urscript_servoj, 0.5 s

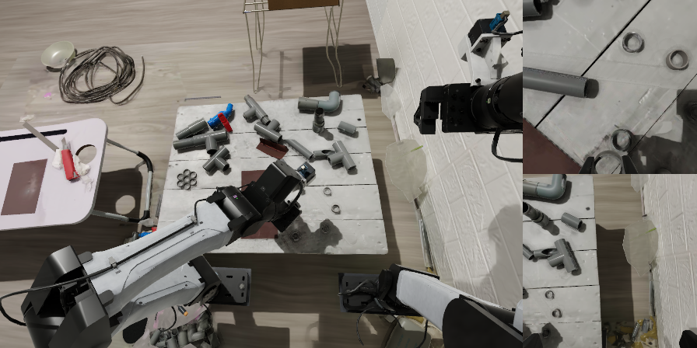R joints -12 77 97 -84 -6 -11, 273 -254 306, 45 1 -89, 0 -100 -1, 95. L joints -46 68 34 -27 1 0, 193 9 70, 33 -36 -87, -73 -69 0, 20. Camera 0 0 700, 39 12 -91, 5 -99 -11
servoj([-0.2177, 1.3380, 1.6945, -1.4692, -0.0994, -0.1872]) # right
rq_move(0) # right
servoj([-0.8020, 1.1923, 0.6000, -0.4661, 0.0097, 0.0033]) # left
rq_move(201) # left

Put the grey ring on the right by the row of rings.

servoj([-0.8440, 1.1620, 0.5249, -0.4187, 0.0044, -0.0010]) # left
rq_move(209) # left
